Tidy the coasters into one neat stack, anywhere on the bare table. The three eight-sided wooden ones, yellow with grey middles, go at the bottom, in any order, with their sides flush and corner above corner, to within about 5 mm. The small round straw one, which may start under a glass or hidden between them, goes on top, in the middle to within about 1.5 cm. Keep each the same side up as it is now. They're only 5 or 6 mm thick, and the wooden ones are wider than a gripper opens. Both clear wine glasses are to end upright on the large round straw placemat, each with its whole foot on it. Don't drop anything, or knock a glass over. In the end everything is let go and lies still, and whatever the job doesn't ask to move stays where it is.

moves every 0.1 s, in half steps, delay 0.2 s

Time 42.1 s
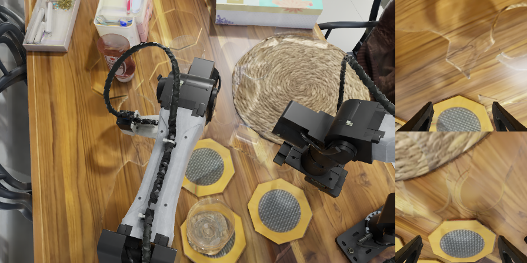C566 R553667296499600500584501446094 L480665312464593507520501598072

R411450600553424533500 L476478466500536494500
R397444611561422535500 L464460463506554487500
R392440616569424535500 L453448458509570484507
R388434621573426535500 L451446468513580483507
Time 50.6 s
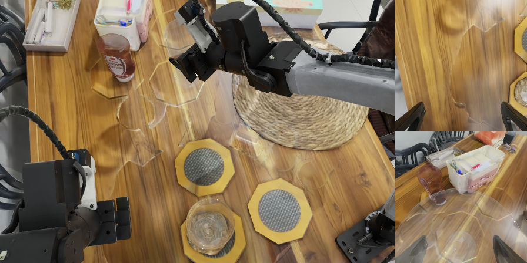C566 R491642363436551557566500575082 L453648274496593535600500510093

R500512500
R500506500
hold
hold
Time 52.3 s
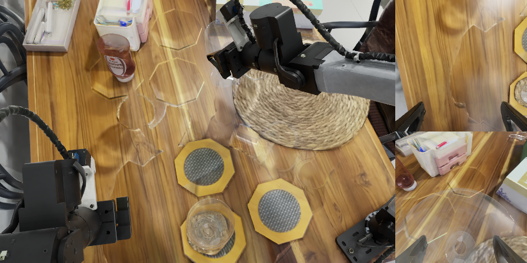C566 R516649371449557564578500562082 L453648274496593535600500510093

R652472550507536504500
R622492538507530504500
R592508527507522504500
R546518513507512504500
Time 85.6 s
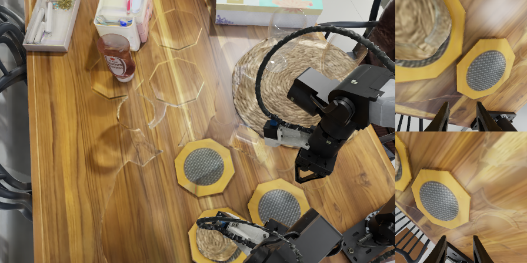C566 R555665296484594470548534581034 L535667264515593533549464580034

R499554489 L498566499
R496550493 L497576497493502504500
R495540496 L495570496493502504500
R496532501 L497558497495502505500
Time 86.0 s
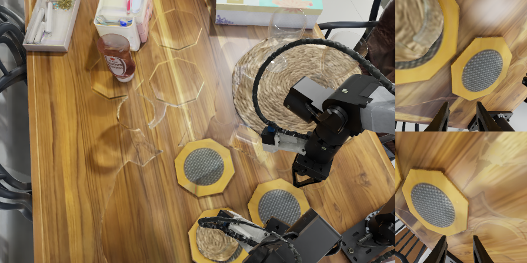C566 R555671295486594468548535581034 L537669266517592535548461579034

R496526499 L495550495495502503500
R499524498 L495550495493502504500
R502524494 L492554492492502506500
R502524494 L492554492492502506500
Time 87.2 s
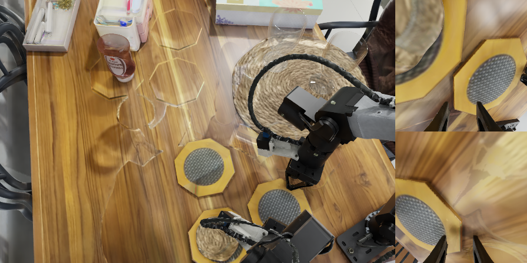C566 R553679296484594470548534581034 L538677267518591536547460578034

R506510491 L489532489492502506500
R506510491 L491520494495502503500
R506510491 L493514494
R505510491 L493514494
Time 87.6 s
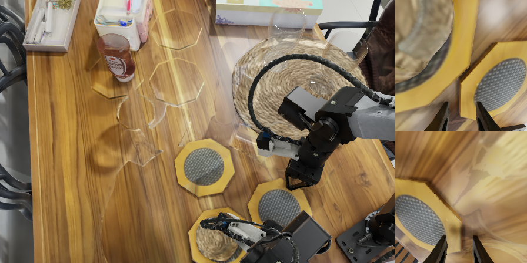C566 R553679296484594470548534581034 L537680266516592534548462579034

R505510491 L493514494
R506510491 L493514494
R506510491 L493512494
R506510491 L493514494
R505510491 L493514494
R505510491 L494514492
R506510491 L493514494
R506510491 L494514492
R505504489 L493504494
R505498489 L495496495
R504498486 L496496499
R502498484 L498498501
R501498482498502499500 L501496504
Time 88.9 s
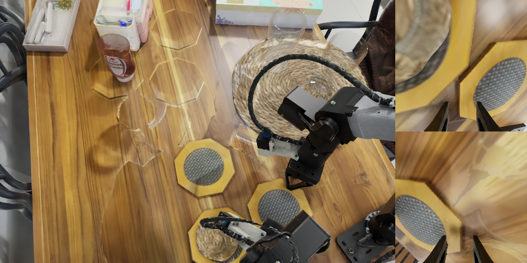C566 R553679295484594470548534581034 L537680266517592534549462579034

R501498482 L504496509
R501498482 L506498510
R501498482 L507496512
R499498481 L507496512
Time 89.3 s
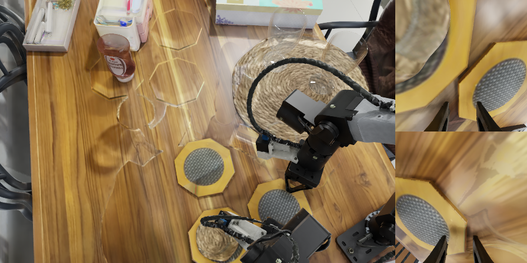C566 R553679294484594470548533581034 L538680267516593534549463579034

R499498481 L507496512
R498498483 L507496512
R498498483 L509496511
R498498483 L509496511
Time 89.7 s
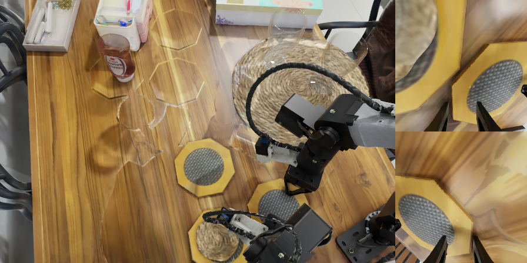C566 R552679292485594470548533581034 L538680269516593533549463579034

R497498481 L509498511
R498498479 L512496516
R496498476 L514496518500502500500
R496498476493502504500 L514496518
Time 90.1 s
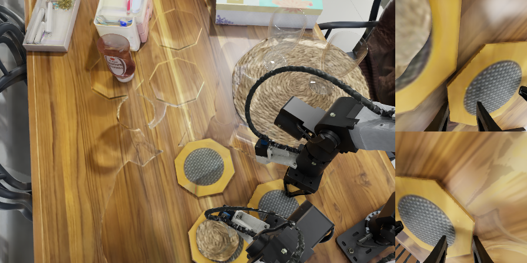C566 R552679292485595472549531581034 L539680269515593532549465579034

R496498476493502504500 L512496516
R496490476491500504500 L514490516504500495500
R496486476491500504500 L514484518504500495500
R496478476489500503500 L512476516504500495500
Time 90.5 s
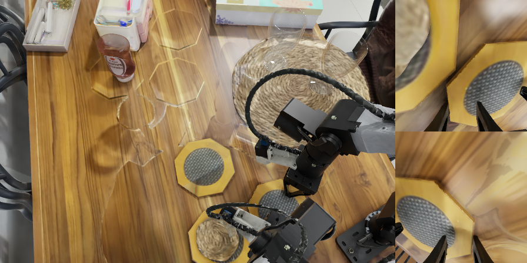C566 R552679292485596474550529581034 L539680269514594531551467580034

R496470476489500503500 L512470516505500495500
R496462478488498505500 L514462518505500495500
R493454481490498506500 L514454518508500494500
R492458483492500508500 L516454519508500494500
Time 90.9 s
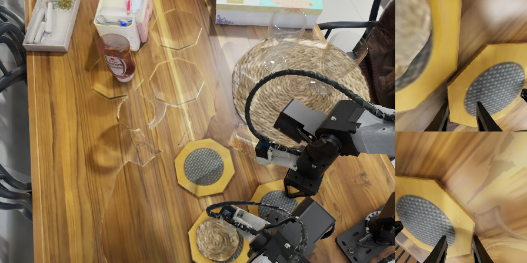C566 R553678291487596474551529581034 L539680269513595529551468580034

R493462481492500506500 L516454519508500492500
R495470482492500506500 L516456519508498492500
R495476482490500506500 L516458519508498492500
R492478483492500506500 L515460521509498490500
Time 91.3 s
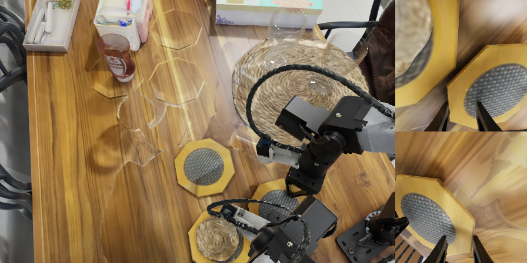C566 R553675291486596474550530581034 L538679269512595528552470580034

R492480485492500506500 L515460521511498491500
R492480485492500506500 L515460521511498491500
R492480485492498506500 L517460521511498491500
R492482485492498506500 L518462519511498491500
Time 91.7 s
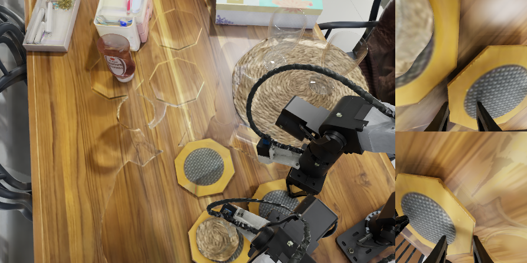C566 R553675290487595473551530581034 L538678269512595528552470580034

R494486486492498506500 L516464519511500491500
R494492486492500506500 L516468519511500491500
R495496486493500504500 L516470519511500491500
R497498489493500502500 L517474521511500491500
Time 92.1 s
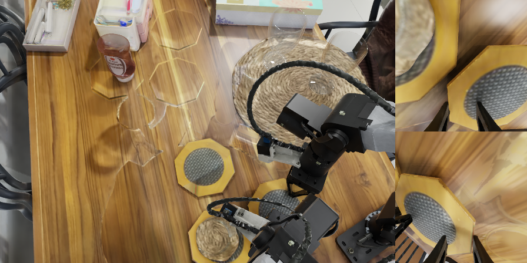C566 R552673290485595473550530581034 L538677268512595527552471580034

R497498489493500502500 L519480522511500491500
R497498489493500502500 L519482522510500492500
R498498491493500502500 L517484521508498492500
R498498491493500502500 L517484521508498492500
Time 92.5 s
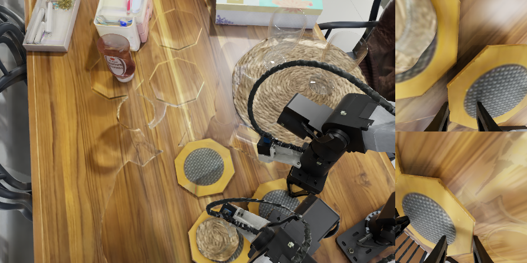C566 R552672290485595473550531581034 L538676268512595528552470580034

R496498491493500502500 L517486521508500492500
R496498491495500503500 L517486521510500492500
R496498491 L517486521510498492500
R496500491495500503500 L517486521510498492500
R496500491495500503500 L517486521510498492500
R496500491495500503500 L517486521510500492500
R496500491495500503500 L517486521510500492500
R496498491495500503500 L517486521510498492500
R493498494495500503500 L512486524510498492500
R491500495495500503500 L510486525510500492500
R479500502 L497486532510500492500
R469500508 L487488540510500492500
R454502516493500502500 L472490548510500492500
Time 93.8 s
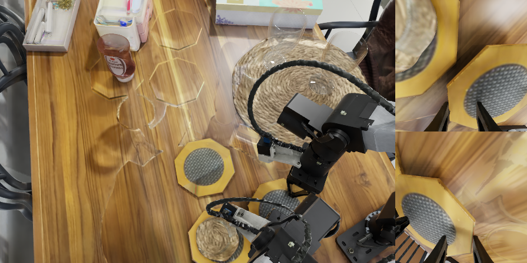C566 R552672290485595473550531581034 L538675268512595527552470580034

R447504521493500502500 L463494552510502492500
R440506523493500502500 L456496554510502494500
R436506522495502503500 L454500554510504494500
R434506521495502503500 L455504552510506494500
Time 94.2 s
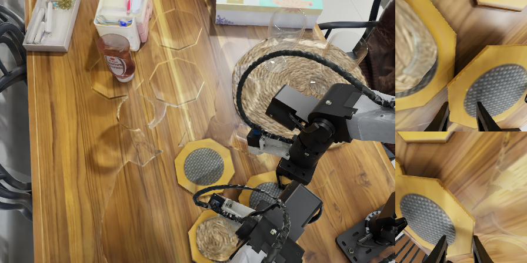C566 R546672295485595473551531580034 L532674273513595527550470581034

R432506521493500502500 L456504548508508494500
R434506521493500502500 L458504549508508492500
R434508521494500500500 L460506549508508492500
R437508518494500500500 L463506546508510492500
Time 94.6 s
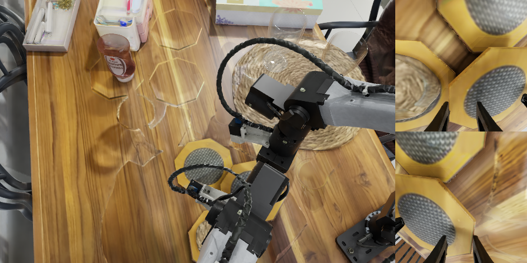C566 R536672301484595474552531580034 L521673280512595528550470581034

R438508516494500500500 L464508542508512492500
R439508517492500498500 L466508541506512491500
R439508517492500498500 L467508539506512491500
R439508519492500498500 L467510539504512493500
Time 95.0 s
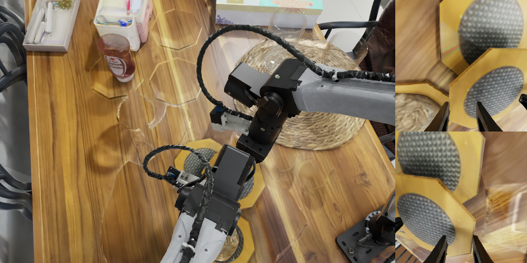C566 R526672308482595474552531579034 L510673287512595529550469581034

R443510518494500498500 L467510537502514492500
R450510517495500496500 L475512532500514492500
R455512515 L482516526498514491500
R465514507 L498524514496514491500
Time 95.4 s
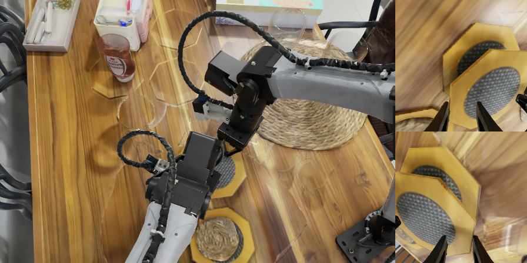C566 R517672314481594473553533578034 L500672294511594533550466580034

R473514501 L510532503492514492500
R483512495 L527538491490514491500
R485510496 L533540486488514491500
R484510498 L535542485489512489500
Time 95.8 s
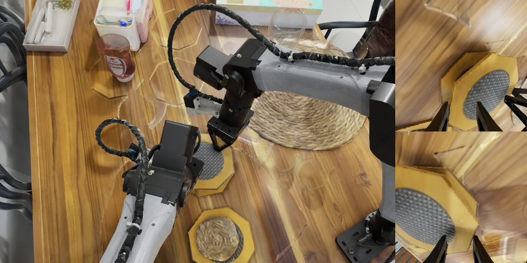C566 R513672316483594471555534577034 L493669299511592537550463578034

R482510499 L536544483487512488500
R480510499 L536544483487512488500
R482508499 L538544483487512488500
R484504500503498505500 L538538483489510489500
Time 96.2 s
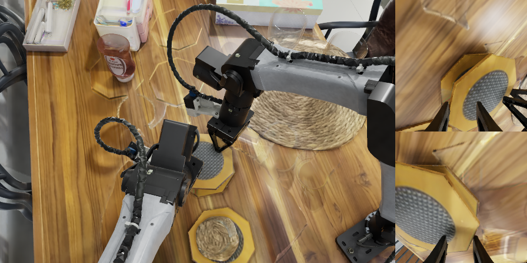C566 R513672316484594470555534576034 L492669299511592537551463578034

R483498502505498505500 L535526487491510487500
R483496502504498507500 L534514489495508488500
R482496504504498507500 L534512489495508488500
R482496504504498507500 L534512489495508488500
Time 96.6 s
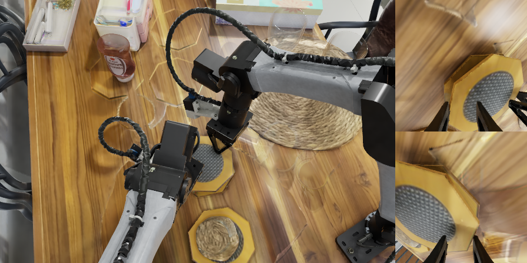C566 R513674315486594469555533576034 L492673298511594533552466579034

R482496504504498507500 L534512489495508488500
R482496504504498507500 L534512489495508488500
R482496504504498507500 L534512489495508488500
R482496504504498507500 L534512489495508488500
R482496504504498507500 L534512489495508488500
R482496504504498507500 L534512489495508488500
R482496504504498507500 L534512489495508488500
R483500502504496507500 L534516489495508488500
R483504502504496507500 L534520489495508488500
R482508504504496507500 L533524486495508488500
R484514504504496507500 L531530484495508488500
R486518506504496507500 L530534481495508488500
R490520508505496505500 L528534481495508488500
R492520506503496505500 L528532481495508488500
R496520505 L526528482494508490500
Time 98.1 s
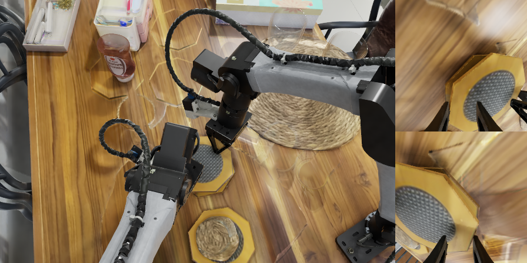C566 R512674316485594470555533577034 L493674298511594533552466579034

R499518504 L524526482494506490500
R499514502 L523522484494506492500
R501512502 L523522484494506492500
R502512501 L523520484494506492500
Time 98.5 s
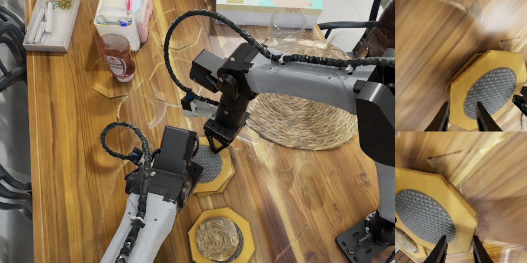C566 R511676317484594470554533577034 L493675297513593533552465578034

R502510501 L521520483494506492500
R502508501 L518518486495506495500
R501504502 L515512490497504495500
L505506495
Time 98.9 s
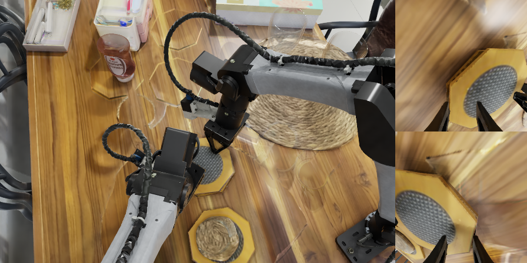C566 R511677317484594471553533578034 L495677296515594532552465578034

R504500499
R504500499 L495498503
R504500499 L495498503
R504500499 L496498501
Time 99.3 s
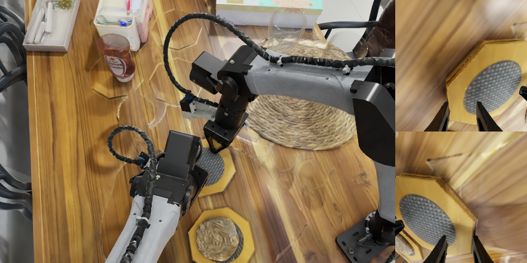C566 R511677317483594471552534579034 L497678295518594531553465577034

R504500499 L496498501
R504500499 L495498503
R504500499 L495498503
R504500499 L496498501
R504500499 L496498501
L496498501
L496498501499500502510
L498498501499500502510
L496500499499500502506
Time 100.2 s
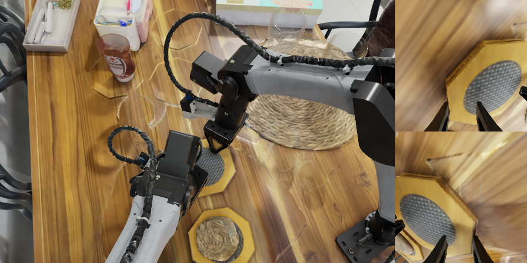C566 R511677317483594470552534578034 L497678295518593531553465577036

R504500501 L495500496
R504500501 L495500496
R504500501 L497502495
R504500501502502499525 L495502495497500503514
R504500501502502499525 L495500495497498503514
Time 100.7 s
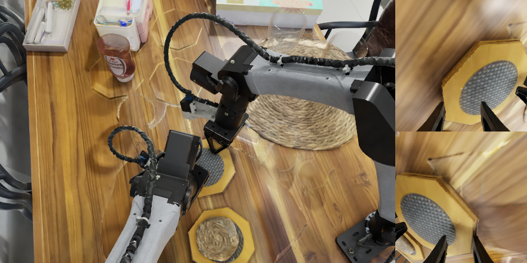C566 R511677316483594470552535578034 L497678296518593532553463577044

R506504508505500495514 L494504490495498503508
R510508515510500494500 L493510481491498504500
R510508515510500494500 L493510481491498504500
R510508515508500494500 L493510481491498504500
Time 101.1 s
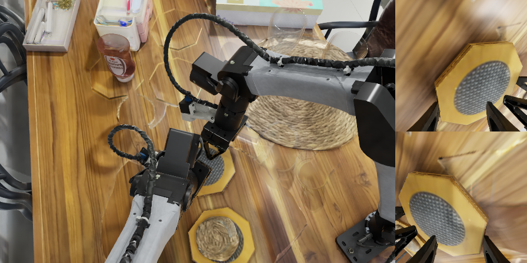C566 R510676314480592467551538577058 L497677298519592535552461576058

R510508515508500494500 L493510481491498504500
R508506515507500496500 L493510481491498504500
R508500515507502496500 L492502483493498502500
R507494512507502496500 L495496488495500503500
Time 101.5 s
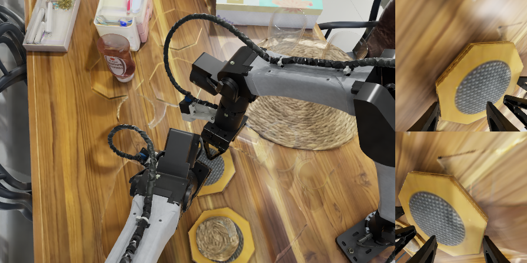C566 R510676314481592467552538577058 L497677297519592534553461576058

R507476512505502495500 L496476493
R499454510 L497458497
R489428509500502506500 L498436499
R483410510501502511500 L497422497
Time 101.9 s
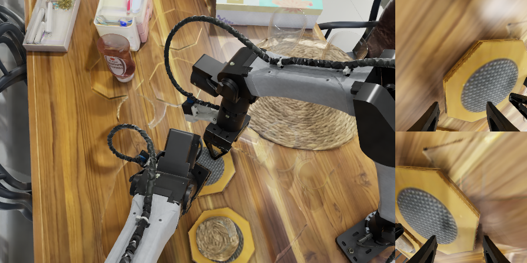C566 R513677315486594470553533578058 L497677296518593531553465577058

R485412508501502511500 L498424493
R488416505501502511500 L496436491
R490432506501502511500 L495462488
R488446505501502511500 L493480488
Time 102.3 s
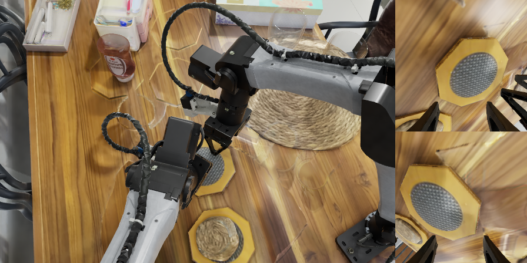C566 R513670316488594469554532578058 L497667297518593532553463577058

R488456507503502513500 L494488490
R485460508503502513500 L497486495
R483460510505502514500 L499486498
R483460510505502514500 L498486499
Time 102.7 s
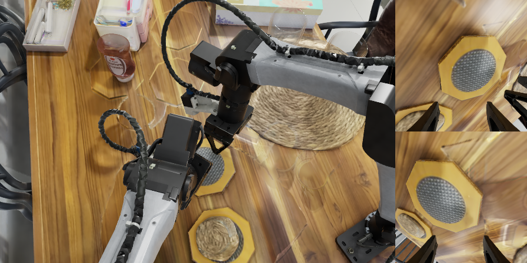C566 R513668315489594469554532578058 L497665296518594530553465577058

R483464508505502514500 L498486499
R486474505501500511500 L498486499
R491488502498500506500 L498492499
R494500500
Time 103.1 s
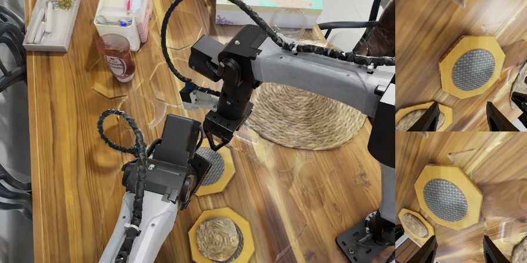C566 R512663316485595471553532578058 L497664296518593531553465577058

R499506498 L500504500
R501508496 L501506498
R501508498 L501504498
R502508499 L500504500
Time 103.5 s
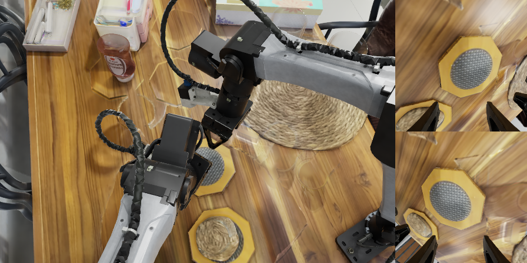C566 R511662316483594471552534578058 L497663296518593532553464577058

R502508501 L500504500
R500508500 L500504500
R500508500 L500504500
R500508500 L500504500
R500508500 L500504500
R500506500
L500504500
L500504500
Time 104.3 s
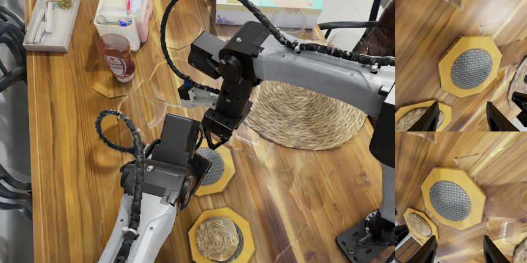C566 R511662316483594470552534578058 L497663296518593532553464577058

L500504500
hold
L499504487498508499500
L499506475498516501500
L497508443496538501494
L497508414496556501494
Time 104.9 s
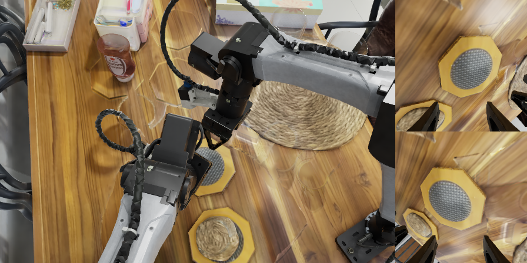C566 R511662316483594470553534578058 L497663295518593531554464576058

R507502483502508501500 L498498394497574497491
R513502466502516501500 L497490389502582494494
R531502424504540499495 L498494385503588490491
R534486389510558503495 L499500382503590488494
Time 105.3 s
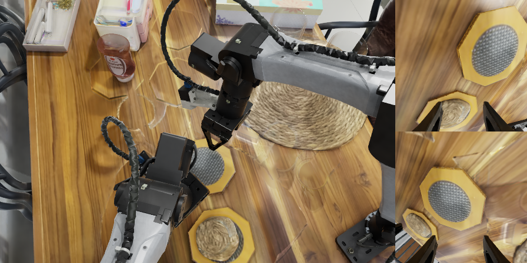C566 R512664315484594469554534577058 L495666283522595523573469561049

R534474366514572508490 L504516395504582486494
R528474369515584512493 L508530411504572486500
R525486376512594516491 L511538445504548486500
R527496377508600517494 L514538473505528489500
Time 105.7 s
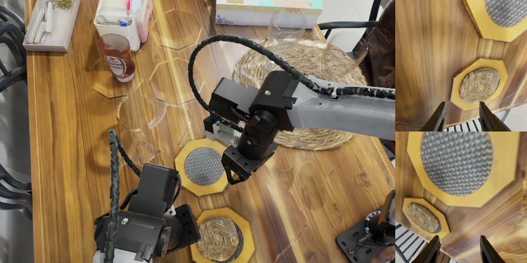C566 R523665293483595473572530563049 L493668265531594511590467527040

R518510397504594516494 L515528498507514489500
R506518419504588518500 L514526508507506489500
R488528468502570517500 L515524506505504491500
R478534498504552516500 L512526501500502492500
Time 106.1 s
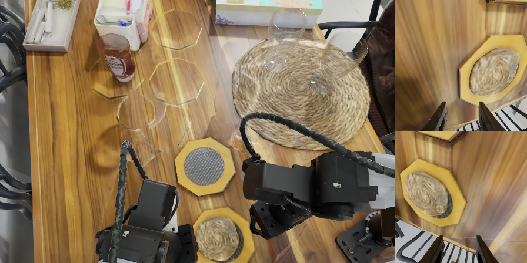C566 R531667267475595484588529536040 L494674260534594507593465513040

R471528517504534516500 L511524499500502494500
R468526518506522516500 L511522497500502494500
R475522516505514512500 L512522495498502493500
R482518514505510512500 L512524495498500493500
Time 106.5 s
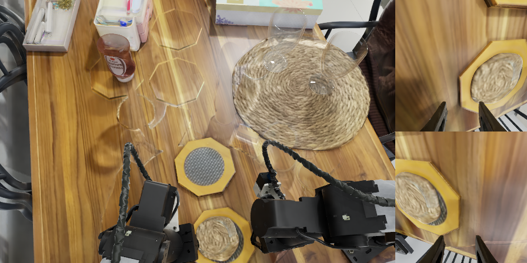C566 R531673263471595490594531516040 L494676261535593508593464512040

R482512512505506512500 L510522494498500493500
R487512511506506510500 L510520494498500493500
R487514511506506508500 L510516494498500493500
R489514511506504508500 L510514494498500493500
